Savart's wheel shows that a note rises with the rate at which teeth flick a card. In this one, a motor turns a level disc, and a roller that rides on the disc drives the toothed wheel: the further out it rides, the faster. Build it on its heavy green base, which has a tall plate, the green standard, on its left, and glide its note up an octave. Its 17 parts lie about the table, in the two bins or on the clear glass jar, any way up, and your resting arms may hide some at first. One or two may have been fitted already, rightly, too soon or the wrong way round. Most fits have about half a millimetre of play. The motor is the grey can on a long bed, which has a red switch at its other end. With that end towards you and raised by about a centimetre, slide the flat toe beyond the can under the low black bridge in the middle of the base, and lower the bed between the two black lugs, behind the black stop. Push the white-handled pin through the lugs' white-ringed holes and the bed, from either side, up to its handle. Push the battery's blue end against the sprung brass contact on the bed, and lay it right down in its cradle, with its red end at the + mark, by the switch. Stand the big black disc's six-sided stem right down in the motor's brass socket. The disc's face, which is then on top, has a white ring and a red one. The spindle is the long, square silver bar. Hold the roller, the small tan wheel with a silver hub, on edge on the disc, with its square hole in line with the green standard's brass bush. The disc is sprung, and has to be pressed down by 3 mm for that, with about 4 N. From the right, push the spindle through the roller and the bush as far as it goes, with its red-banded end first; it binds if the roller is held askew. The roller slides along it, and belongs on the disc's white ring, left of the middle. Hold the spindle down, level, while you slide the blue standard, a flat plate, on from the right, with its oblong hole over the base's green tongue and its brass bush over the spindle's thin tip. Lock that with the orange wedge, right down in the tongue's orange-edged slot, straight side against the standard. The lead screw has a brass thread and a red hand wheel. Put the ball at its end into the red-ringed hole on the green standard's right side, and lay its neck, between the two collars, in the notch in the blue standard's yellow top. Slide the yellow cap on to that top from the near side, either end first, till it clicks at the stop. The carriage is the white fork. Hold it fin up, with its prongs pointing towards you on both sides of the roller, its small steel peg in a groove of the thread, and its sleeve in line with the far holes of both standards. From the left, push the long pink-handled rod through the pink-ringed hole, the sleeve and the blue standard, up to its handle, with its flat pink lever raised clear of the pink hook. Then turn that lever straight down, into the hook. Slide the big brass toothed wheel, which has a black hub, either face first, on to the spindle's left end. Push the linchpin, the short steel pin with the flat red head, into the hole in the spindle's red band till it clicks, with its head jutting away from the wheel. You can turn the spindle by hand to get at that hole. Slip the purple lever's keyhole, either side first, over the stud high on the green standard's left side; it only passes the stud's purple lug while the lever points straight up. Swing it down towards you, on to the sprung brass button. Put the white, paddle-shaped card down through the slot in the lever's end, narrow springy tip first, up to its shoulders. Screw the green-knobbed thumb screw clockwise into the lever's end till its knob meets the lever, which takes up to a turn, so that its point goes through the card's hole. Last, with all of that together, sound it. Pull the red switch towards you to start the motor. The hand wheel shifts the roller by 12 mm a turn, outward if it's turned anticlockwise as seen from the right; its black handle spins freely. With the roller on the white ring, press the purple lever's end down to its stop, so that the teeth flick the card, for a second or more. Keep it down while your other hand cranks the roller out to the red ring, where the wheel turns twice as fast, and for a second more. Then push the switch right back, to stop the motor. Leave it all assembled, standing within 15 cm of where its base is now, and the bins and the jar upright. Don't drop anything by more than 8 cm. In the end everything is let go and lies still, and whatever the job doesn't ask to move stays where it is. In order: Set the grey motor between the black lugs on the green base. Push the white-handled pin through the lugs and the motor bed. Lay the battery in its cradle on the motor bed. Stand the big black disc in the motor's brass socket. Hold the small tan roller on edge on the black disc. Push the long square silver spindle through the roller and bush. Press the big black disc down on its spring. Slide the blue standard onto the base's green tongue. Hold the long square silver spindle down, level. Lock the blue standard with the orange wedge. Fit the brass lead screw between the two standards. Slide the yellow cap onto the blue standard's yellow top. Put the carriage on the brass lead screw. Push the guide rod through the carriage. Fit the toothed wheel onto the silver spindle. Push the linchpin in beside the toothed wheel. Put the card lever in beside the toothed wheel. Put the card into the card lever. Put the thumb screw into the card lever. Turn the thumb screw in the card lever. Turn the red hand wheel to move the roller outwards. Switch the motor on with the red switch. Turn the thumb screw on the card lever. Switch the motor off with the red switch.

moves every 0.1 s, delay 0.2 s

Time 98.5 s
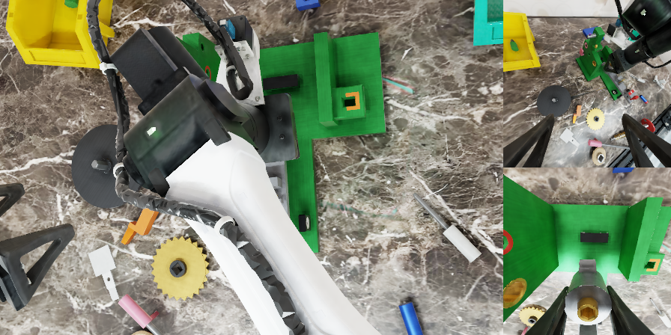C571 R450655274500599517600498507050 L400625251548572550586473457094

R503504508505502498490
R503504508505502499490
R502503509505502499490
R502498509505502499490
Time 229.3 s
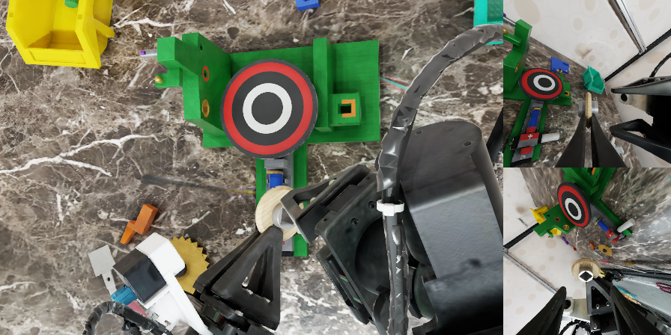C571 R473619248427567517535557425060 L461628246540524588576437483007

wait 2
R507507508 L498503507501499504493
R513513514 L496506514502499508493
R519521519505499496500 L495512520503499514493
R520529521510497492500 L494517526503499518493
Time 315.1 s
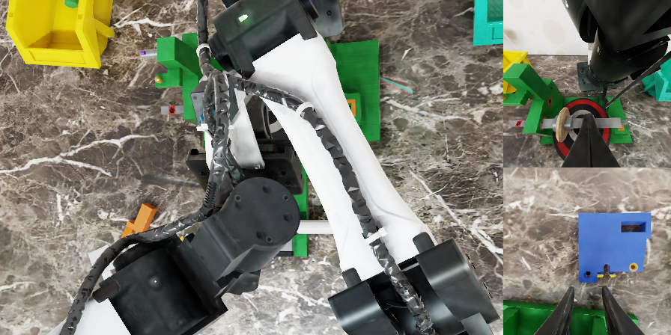C571 R459663312498591542600497509039 L453642280500548587600501500000

R504505501
R504504501
R504505501
R504505500
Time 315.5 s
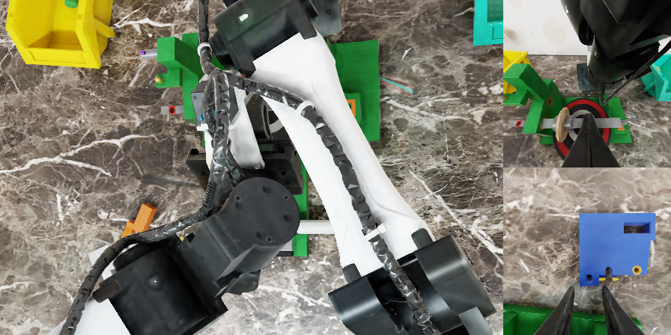C571 R459664313498591542600498509039 L453642280500548587600501500000

R504505500
R504504500
R503504500
R502504499
R501504499
R501503499
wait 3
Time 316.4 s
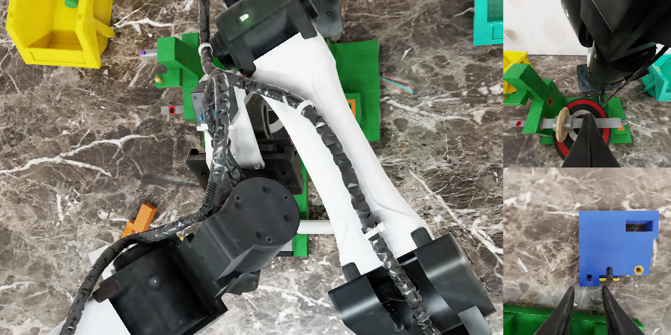C571 R459665312498591542600497509039 L453642280500548587600501500000

hold
hold
hold
hold
hold
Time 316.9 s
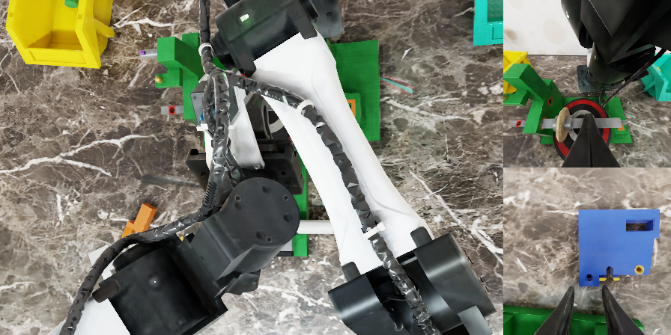C571 R459665312499591541600497509039 L453642280500548587600501500000

hold
hold
hold
hold
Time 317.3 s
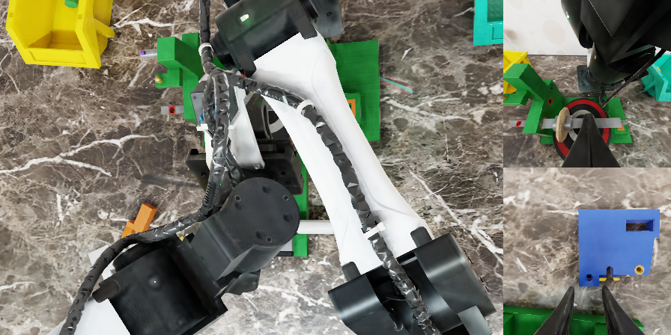C571 R459665312499591541600497509039 L453642280500548587600501500000

hold
hold
hold
hold
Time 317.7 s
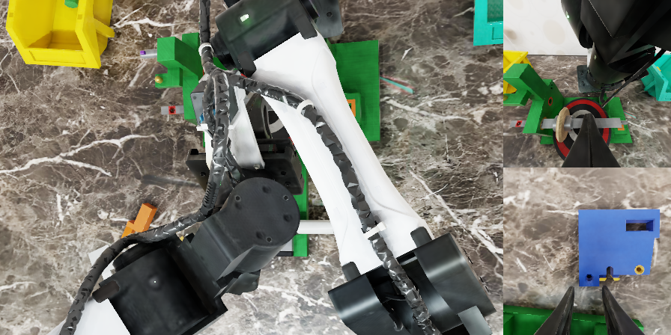C571 R459665312499591541600497509039 L453642280500548587600501500000

hold
hold
hold
hold
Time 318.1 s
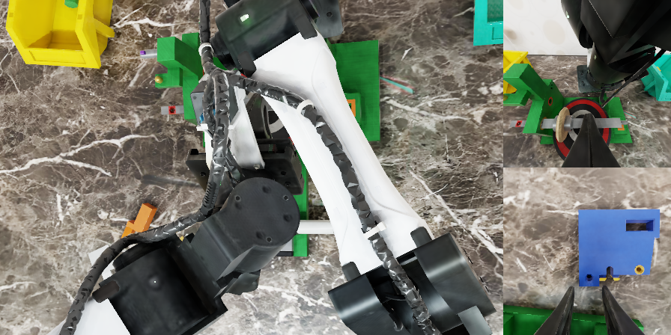C571 R459665312499591541600497509039 L453642280500548587600501500000

hold
hold
hold
L495500490
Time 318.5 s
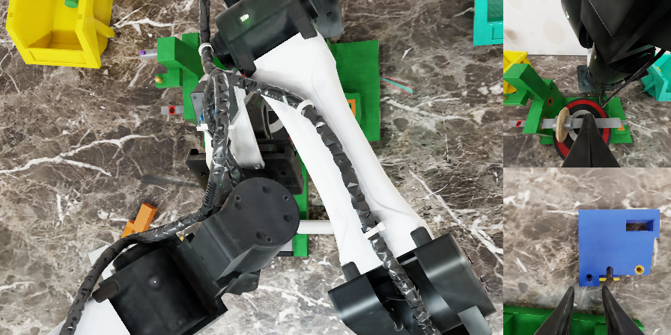C571 R459665312499591541600497509039 L453642280500548587600501500000

L491500482
L488501477
L493500483
L494502486
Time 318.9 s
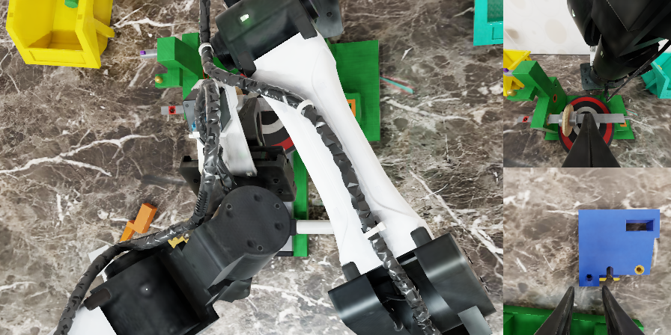C571 R459665312499591541600497509039 L450641277500549587600501499000

L493504489
L492505488
L493502489
L494501490
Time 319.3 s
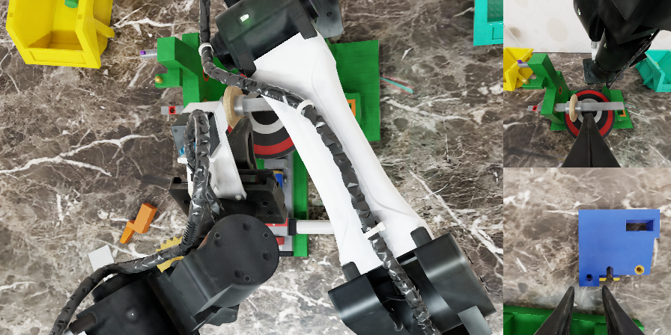C571 R459665312499591541600497509039 L449641272501549587600501498000

L493502491
L493503491
L493504491
L495504494
